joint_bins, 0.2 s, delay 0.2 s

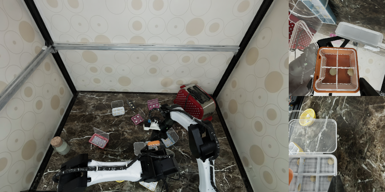R joints 20 124 94 -70 -44 -74, 306 -55 80, -37 61 -70, 92 16 -35, 3. L joints -77 105 76 -34 -57 101, 230 -60 170, 87 -5 -49, -11 94 -31, 70. Camera -89 -8 900, 67 0 -74, 2 -100 1

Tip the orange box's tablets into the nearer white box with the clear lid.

128 128 128 128 128 128 0 127 128 122 137 125 132 177
